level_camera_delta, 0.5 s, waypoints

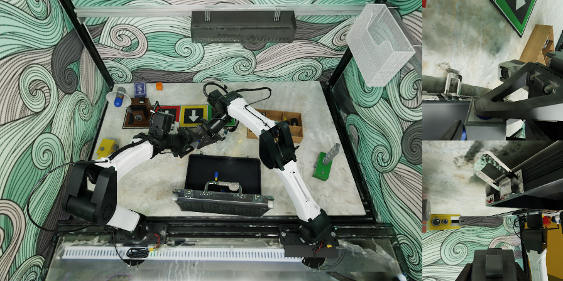R -68 791 467, -71 54 -45, 51 -5 -86, 32. L -76 777 461, 65 67 35, 57 -74 36, 56. Camera 888, -1 85 52, 100 2 0

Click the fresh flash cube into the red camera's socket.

R500500501500500501483 L499508501499500500501
